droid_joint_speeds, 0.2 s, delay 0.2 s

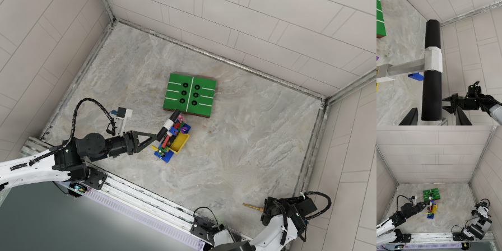R joints -41 80 46 -52 0 41, 168 -455 62, 3 -6 -100, 99 13 2, 37. L joints -50 52 41 -5 -4 -70, 225 43 285, 65 -70 -28, -10 -44 89, 37. Camera 128 -128 1012, 24 10 -97, 40 -92 0

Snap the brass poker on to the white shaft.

[0.00, 0.04, 0.04, -0.01, 0.00, -0.01, 0.60, 0.00, 0.00, 0.00, 0.00, 0.00, 0.00, 0.60]
